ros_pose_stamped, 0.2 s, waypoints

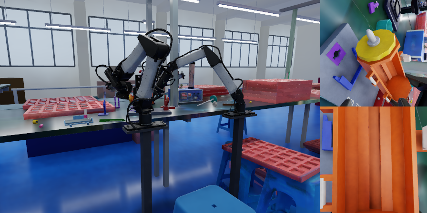R 342 123 101, 35 41 -84, 93 -27 25, 68. L 299 303 134, 71 -53 -46, 25 -42 87, 43. Camera -882 649 288, 89 -42 -18, -43 -90 0
right_pose: {position: {x: 0.3420, y: 0.1230, z: 0.1013}, orientation: {x: -0.747, y: -0.603, z: -0.275, w: 0.052}}
right_gripper: {position: 0.0679}
left_pose: {position: {x: 0.2990, y: 0.3025, z: 0.1340}, orientation: {x: 0.798, y: 0.308, z: 0.273, w: 0.440}}
left_gripper: {position: 0.0435}

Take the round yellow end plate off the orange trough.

right_pose: {position: {x: 0.3419, y: 0.1229, z: 0.1045}, orientation: {x: -0.746, y: -0.603, z: -0.277, w: 0.054}}
right_gripper: {position: 0.0278}
left_pose: {position: {x: 0.2991, y: 0.3026, z: 0.1342}, orientation: {x: 0.798, y: 0.308, z: 0.273, w: 0.440}}
left_gripper: {position: 0.0445}
